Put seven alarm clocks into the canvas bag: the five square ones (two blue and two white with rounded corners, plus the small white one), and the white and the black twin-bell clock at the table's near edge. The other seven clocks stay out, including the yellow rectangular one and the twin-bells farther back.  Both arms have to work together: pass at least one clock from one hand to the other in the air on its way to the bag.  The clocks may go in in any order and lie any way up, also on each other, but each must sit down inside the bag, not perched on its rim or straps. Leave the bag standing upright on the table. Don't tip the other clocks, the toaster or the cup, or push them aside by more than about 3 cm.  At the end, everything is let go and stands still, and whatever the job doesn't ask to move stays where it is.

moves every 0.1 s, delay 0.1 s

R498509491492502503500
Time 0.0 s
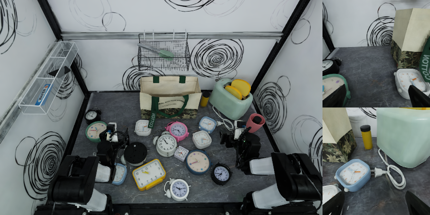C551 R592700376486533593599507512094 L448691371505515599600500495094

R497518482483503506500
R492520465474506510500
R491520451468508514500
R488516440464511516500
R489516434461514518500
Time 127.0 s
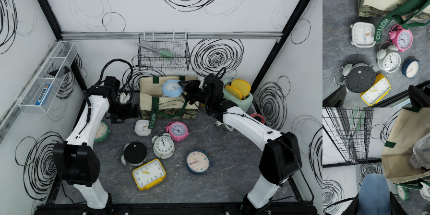C551 R525646404433525570516597480038 L469672371540590520591464480093

R502509505495500500490 L514533531540577516500
R503508503497501499490 L516533532540577516500
R504508504497502499490 L516532533540576515500
R504507504498502499490 L517540531531572511500
R504506504 L516548527522567509500
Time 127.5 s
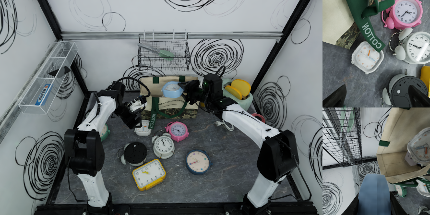C551 R524649404433529568517596476038 L471688381540590518541500409093

R504505505 L515548525512552506500
R504505505 L514541523506538502500
R504505505 L510521516504522500500
R504504505 L506508512504512498500
R503504504 L505498505503506497500
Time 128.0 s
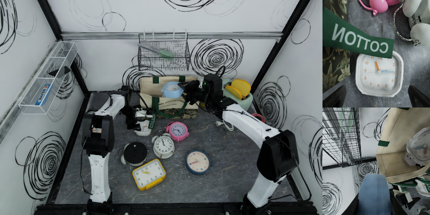C551 R524649404433529568517595476038 L473707390539592506499507400093

R502503503 L505495504502504497500
R501501502 L506495503502503497500
L506496502501503497500
L506497501501502497500
L506497501500502497500
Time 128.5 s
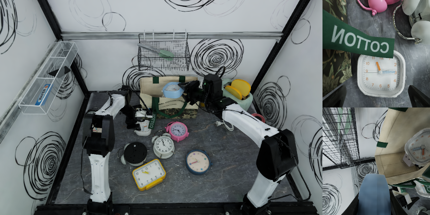C551 R525650404433530568518595475038 L473706390540592507497509400093

L505497501500502497500
L504498501
L502499499
hold
hold
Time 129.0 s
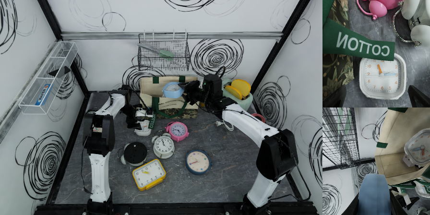C551 R525650404433530568517595475038 L475705391542590507495509401093

hold
hold
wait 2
R490510503491496503490 L500504500
R481521507483492507490 L500507499498499501500
R471524515479489509490 L499515498496499501500
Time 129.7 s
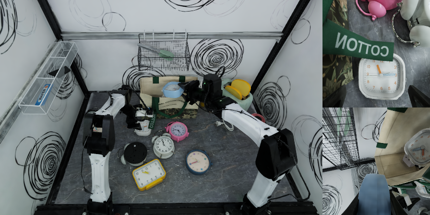C551 R523651407432531567516595471038 L475706391542590506495509400093

R466524517477486510490 L499521497495499501500
R468518516482486509490 L501527497495500501500
R472511512488487507490 L504530498496500501500
R477510507493488504490 L508527500499500499500
R479509506496488502490 L511525501501501498500
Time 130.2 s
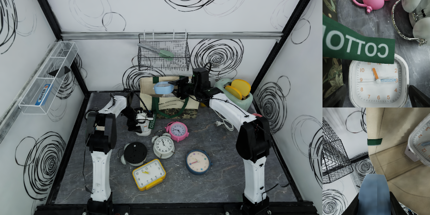C551 R512658416423535553512589457038 L475714390542591500495503400093

R480510504498488500490 L511518499
R480512503500488498490 L509513498500500499500
R481513500502489497490 L504507497
R481512499503489496490 L501504497
R482511498505489495490 L499502497
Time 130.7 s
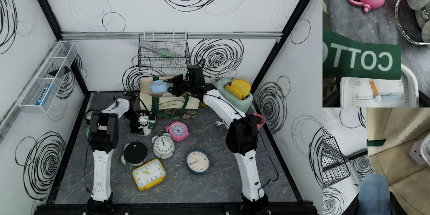C551 R506662422418535546515590459038 L478718390543590501493504400093

R483510497506489494490 L497500498
R484511496506490493490 L498500498
R485512496507491493490 L499501498
R487513498507492492490 L500501498
R489515499508493491490
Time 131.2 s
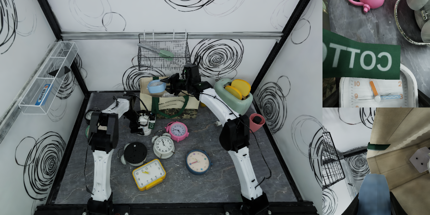C551 R502664425417536543523592468038 L478718390543590501493504400093

R490515500509493491490
R492517499509494490490
R492519499511493488490
R492520499513493487490
R491525500517492483490
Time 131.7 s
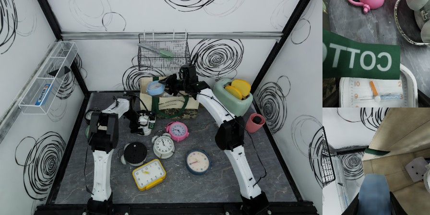C551 R501667428419538544534592482038 L478718390543590501493504400093

R492530499519491480490
R493532499519491478490
R495533497518492476490
R495531495517492476490
R495528493516492475490
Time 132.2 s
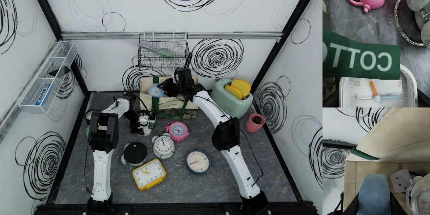C551 R500676429425547547555583504038 L478718390543590500494503400093

R496516494514492481490
R498506497512493487490
R499501498508495492490
R499500498505496496490
R498501497503497497490
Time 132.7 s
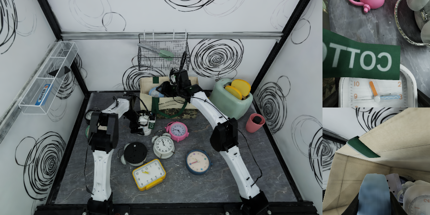C551 R499679428430551549566573518038 L478718390543590500494503400093

R498502496501497498490
R497502496501498498490
R497502496
R498502497
R499502497
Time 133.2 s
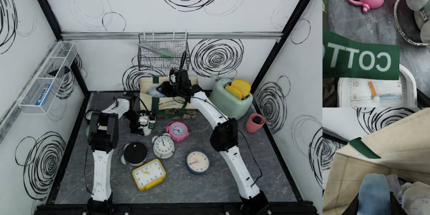C551 R499679428430551550567572520038 L478718390543590500494503400093

R499502497
R498501497
R499498497
R499497497
R499497497
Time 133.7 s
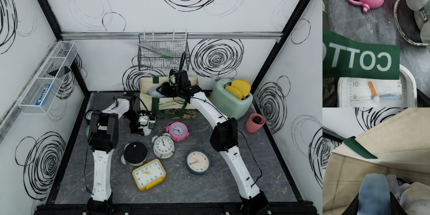C551 R499680428430552550567571520038 L478718390543590500494503400093

R499496497
R499496497
R499496497
R499496498
R499496498
R499496499
R499495499
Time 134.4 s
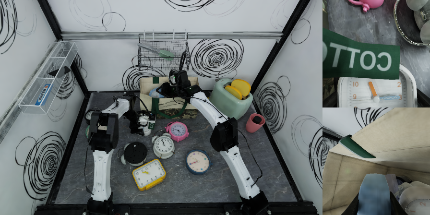C551 R499681428431553549568571520038 L478719390543590500494503400093

R499495500
R499495500
R499495500
R499495500
R500495501
R500496501
R501497501
R501498501
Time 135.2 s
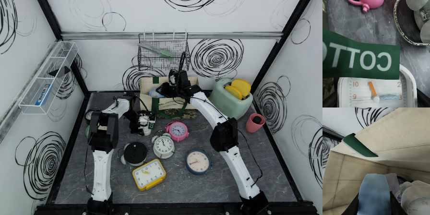C551 R499680427430552549568571520038 L478719390543590500494503400093

R501498501
hold
R500501501
R501503501
R501502502
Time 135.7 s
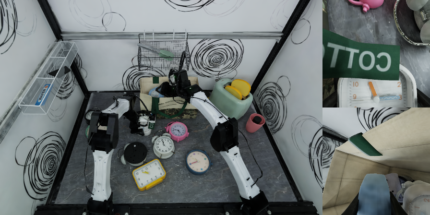C551 R498679427430552549567571521038 L478719390543590500494503400094

R501502502
R501499501499499501514 L498495500501500500482
R501496500499499503514 L496490499502500500482
R503493502498499506512 L490486498501500500486
R504493505498500508500 L484483497501500500486
R502489502495499513500 L481475494500500500486
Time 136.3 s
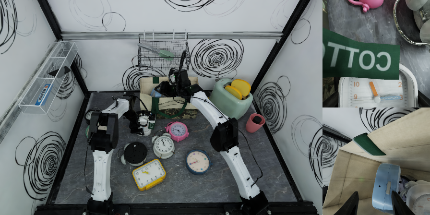C551 R497677427428550548565573521052 L477718389544590499494502400091

R502485502493499516500 L480466492499499501490
R503481500488499521500 L491450490500501500490
R503476498484498525500 L502434492502503499490
R503484495476498525500 L515419492506505495490
R504491494471498524500 L523411488508507492490
